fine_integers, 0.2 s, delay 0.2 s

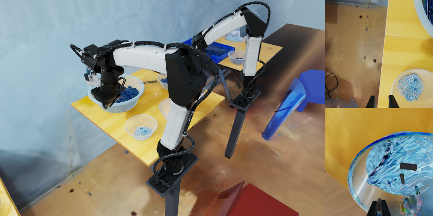R 196 -127 71, -16 5 -99, 77 -62 -16, 5. L 295 356 192, 32 3 -95, 9 -100 0, 16. Camera -280 681 676, 52 -58 -62, -74 -67 0
19582,-12707,7133,-27248,-13070,1945,521,29450,35593,19237,-30864,-1444,-5027,1571

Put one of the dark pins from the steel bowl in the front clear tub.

19957,-12673,8872,-27233,-13106,1295,0,29429,35587,19228,-30867,-1441,-5022,1463
